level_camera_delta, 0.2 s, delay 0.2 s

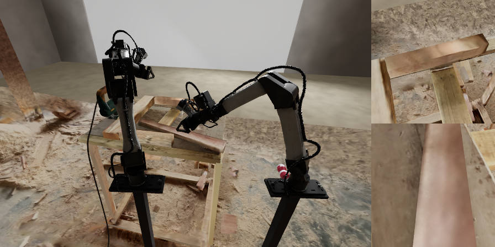R -19 487 802, -73 59 35, 45 3 89, 75. L -217 284 1001, 43 52 74, 87 -1 -50, 94. Camera 1292, 0 51 86, 100 0 0

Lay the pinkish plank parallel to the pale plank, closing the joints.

R500537504500501500501 L500500500500500500501
